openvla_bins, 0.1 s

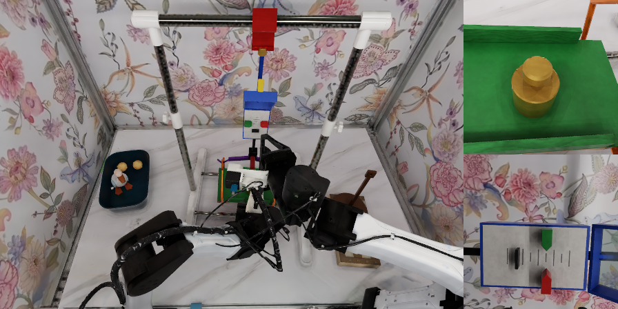R 78 -21 650, -26 -74 62, -2 -64 -77, 40. L 71 157 891, 8 -38 92, 100 9 -5, 59. Camera 887, 0 -64 -77

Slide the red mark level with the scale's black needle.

128 128 128 128 128 128 106 128 129 127 129 127 128 161
